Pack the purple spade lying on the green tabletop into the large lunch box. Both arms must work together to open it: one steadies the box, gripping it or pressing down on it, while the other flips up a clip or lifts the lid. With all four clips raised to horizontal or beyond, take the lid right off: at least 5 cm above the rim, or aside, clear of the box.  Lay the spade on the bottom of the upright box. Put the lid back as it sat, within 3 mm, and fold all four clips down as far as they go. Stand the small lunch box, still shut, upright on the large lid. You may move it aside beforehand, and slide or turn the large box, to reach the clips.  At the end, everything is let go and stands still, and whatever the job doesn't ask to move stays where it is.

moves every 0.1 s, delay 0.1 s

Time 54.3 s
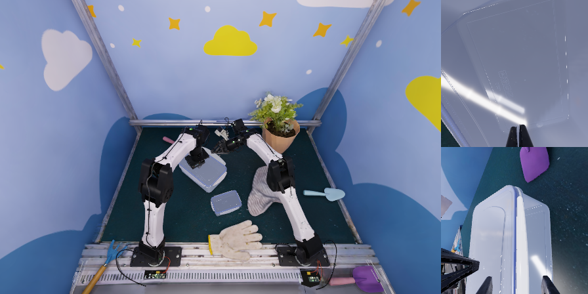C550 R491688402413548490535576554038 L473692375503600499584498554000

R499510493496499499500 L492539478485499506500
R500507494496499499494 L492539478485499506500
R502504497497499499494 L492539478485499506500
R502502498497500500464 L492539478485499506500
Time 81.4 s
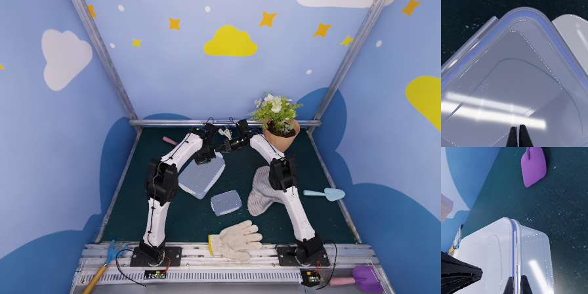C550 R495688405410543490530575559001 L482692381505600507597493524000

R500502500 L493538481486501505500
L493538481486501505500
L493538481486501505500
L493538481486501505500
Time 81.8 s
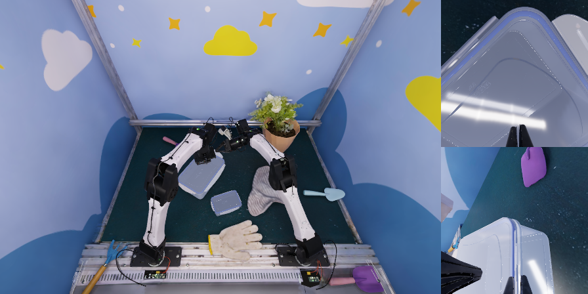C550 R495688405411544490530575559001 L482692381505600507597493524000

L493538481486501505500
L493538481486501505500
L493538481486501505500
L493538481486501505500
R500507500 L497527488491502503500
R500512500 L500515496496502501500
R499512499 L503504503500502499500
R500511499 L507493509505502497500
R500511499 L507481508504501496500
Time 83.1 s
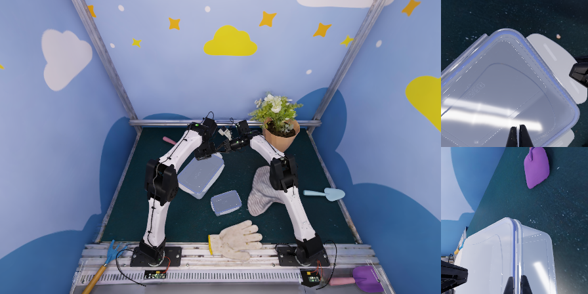C550 R496689401408538491528579554001 L483684383507599513597491524000

R525512500504527495499 L501499496497501499500
R525512504504530495499 L501499499
R526512505504532494499 L502498500
R527512504503533494499 L502497501499502498500
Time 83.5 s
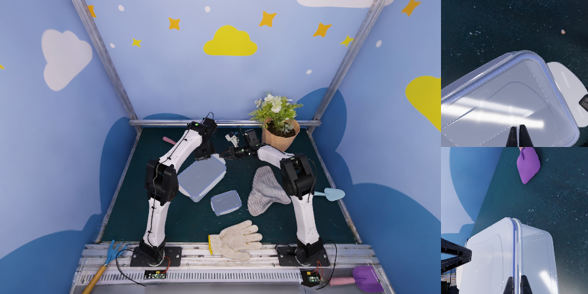C550 R503689395408538510538580546001 L482685382505599509597493524000

R527512502503534493499 L502496502
R525512499502534493499 L502496502
R525512496502534493499 L502496502500501499500
R525512494501534494499 L502496502
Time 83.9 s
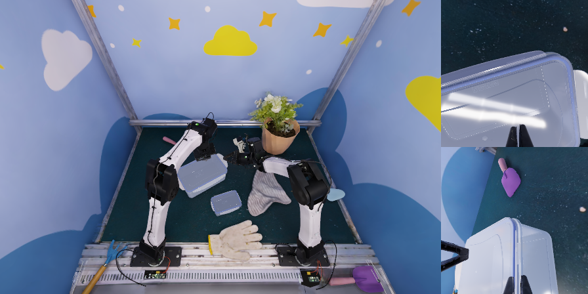C550 R508689390415539534550579535001 L482685381505600508597493523000

R526512493501535494499 L502496502
R525512492500535494499 L501496502500501499500
R525512490500535494499 L500496502
R524512489499535494499 L500497501499501499500
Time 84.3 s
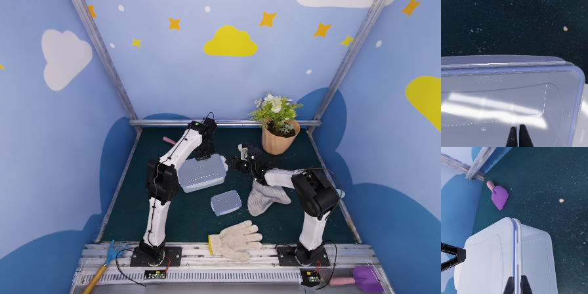C550 R511688384427539556558579521001 L482684382505600508597493523000

R526512488499535494499
R525512487499536494499
R526512486499536494499 L499501498498501500500
R525512485499536494499
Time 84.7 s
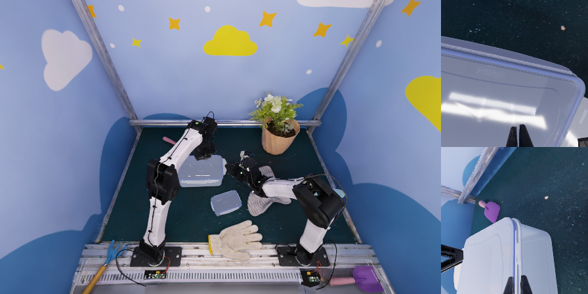C550 R511688377444540573561579505001 L482684381505600507597493522000

R526512485499537493499 L498500499
R525512484498537493499 L498500499498500500500
R525512484498537493499 L497500499
R524512484498536492499 L497500499
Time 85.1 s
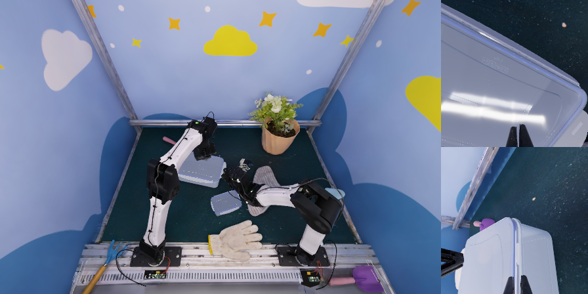C550 R510688370465540585559580487001 L482684381505600506597494522000

R522512485498536491499 L497501499
R520513486499536491499 L497500499499500501500
R520513485499536490499 L498500499
R522514486499531489499 L497500499498500501500
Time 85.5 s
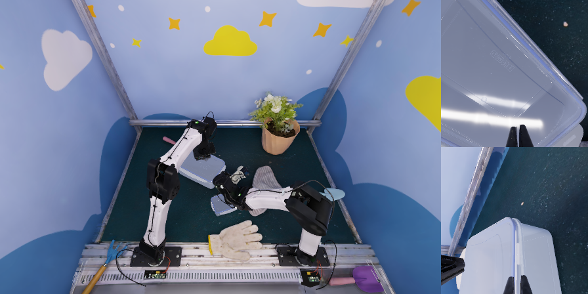C550 R506688365489542590551580469001 L482684381505600505597494522000

R525514488499525488499 L497501499
R529515491499517487499 L497501499
R529514493499511487499 L497500498
R527510495499507487517 L498500498499499501500
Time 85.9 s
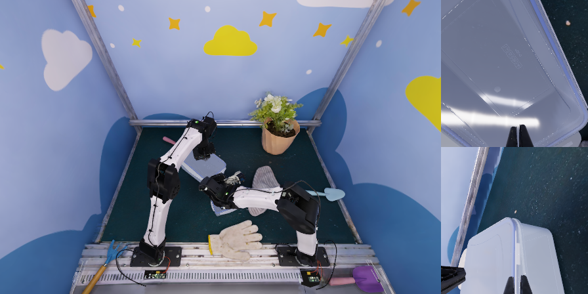C550 R506688362504542591543581461001 L481684380504600504598495522000

R523506496499505487517 L498500498
R519504495499504487530 L497500498498500501500
R515500495501503489519 L497500499
R512494487502502490516 L498500500
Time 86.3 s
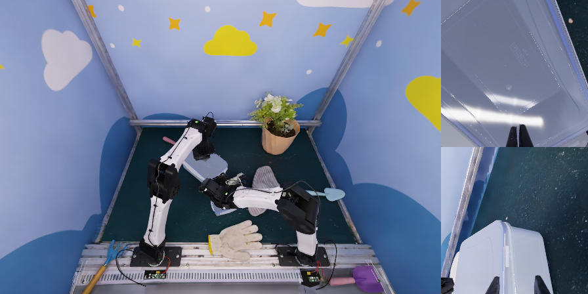C550 R509689361508545589546577456035 L481684380504600503598496522000

R508488480503502491507
R515485489504494493506
R524482503506487494500
R532482514507480495500
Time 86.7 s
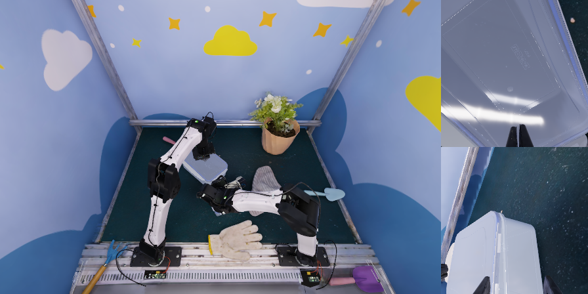C550 R510690355503546589550576459043 L480684380504600502598496522000

R528481523508477497500
R517481528508473500505
R511483528509471501505
R508485530509470503506
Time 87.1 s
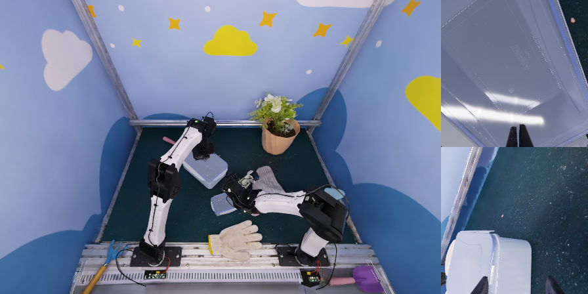C550 R521689363484546587556577470048 L480684380504600502598496522000

R505486529510469503500
R501486530510469505505
R498486529510468506500
R494490528510468506500
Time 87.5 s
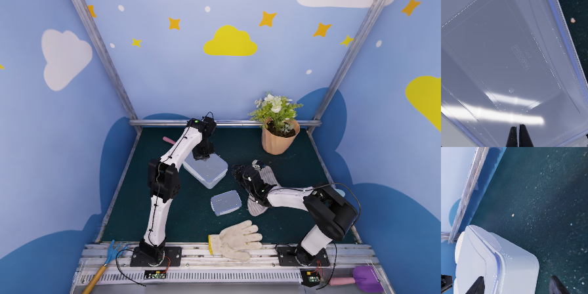C550 R525688375458541581555583487054 L480684380504600502598496522000

R492497526508468505500
R486495526508468506505
R483488527509469509505
R481487526509470509506
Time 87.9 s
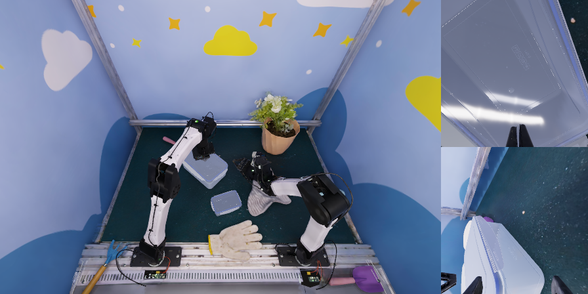C550 R524691386435536566549587500058 L480684380504600502598496522000

R482490523508471509500
R481493521506471509500 L501502501501499500500
R482495519504472510500 L502504502503499499500
R481498516502473510505 L503505503504499499500
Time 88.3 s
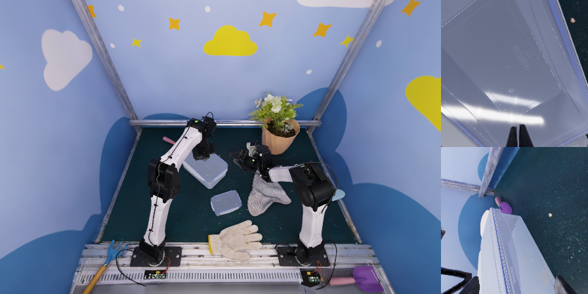C550 R517690397415526546535593513061 L480684380504600502598496522000

R481501512500473509505 L503506504505499498500
R480504508499474509505 L504499506507499497500
R480505507497475509500 L505495507509499496500
R489505502498483506500 L505489506509499496500
